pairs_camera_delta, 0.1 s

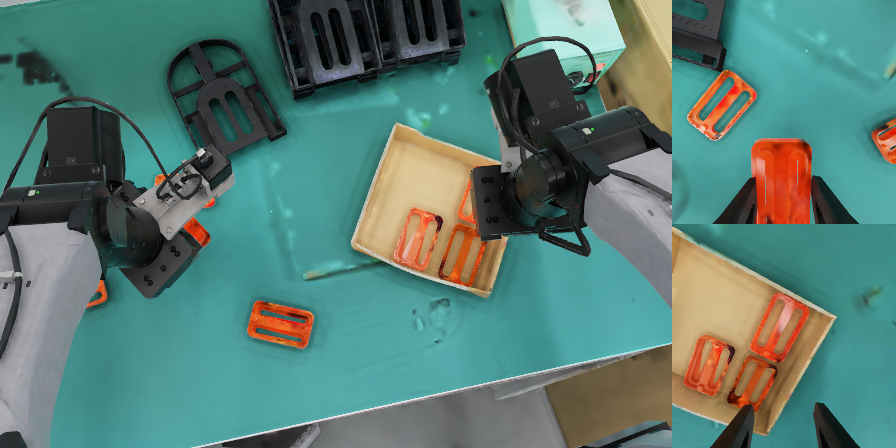R 180 -14 775, -1 13 99, 100 -9 3, 45. L -170 22 781, 22 8 97, 70 69 -21, 40. Camera 822, 0 -30 -95

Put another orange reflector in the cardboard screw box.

R: position x=+6 y=+55 z=-28 rotation rx=-1.0 ry=-9.2 rz=-28.6 grip=-1 | L: position x=+73 y=-19 z=-14 rotation rx=-1.1 ry=-2.2 rz=-6.3 grip=-11
